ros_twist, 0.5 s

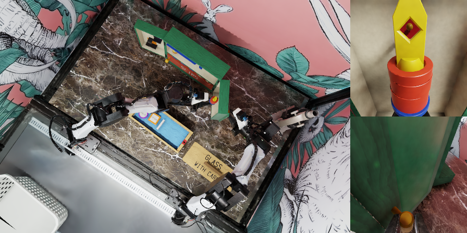R 454 -238 141, 31 88 -36, 94 -33 -1, 16. L 459 -144 125, 47 -87 -11, -88 -48 0, 15. Camera 203 -116 1229, 10 7 -99, 53 -85 0

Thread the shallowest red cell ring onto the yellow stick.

right_twist: {linear: {x: 0.000, y: 0.000, z: 0.000}, angular: {x: -0.01, y: 0.00, z: 0.00}}
right_gripper: {position: 0.010}
left_twist: {linear: {x: 0.006, y: -0.009, z: -0.003}, angular: {x: 0.00, y: 0.00, z: 0.00}}
left_gripper: {position: 0.008}
